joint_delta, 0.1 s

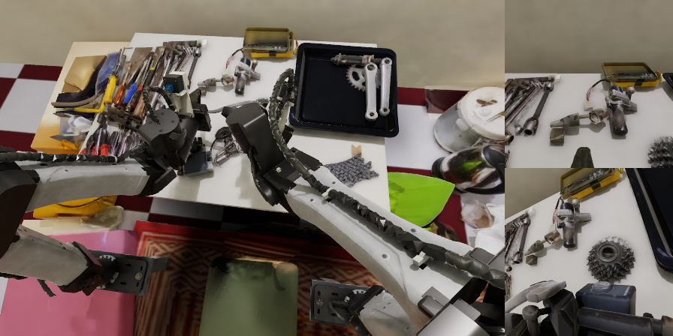R joints 43 96 57 0 26 49, 379 -45 147, 81 16 -56, -11 -91 -41, 77. L joints -32 106 41 54 -29 -7, 439 120 146, 98 -5 -17, -5 -100 3, 0. Camera 102 -84 618, 32 9 -94, 12 -99 -6

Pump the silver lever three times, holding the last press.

R500497497516492505459 L507532495499510511501
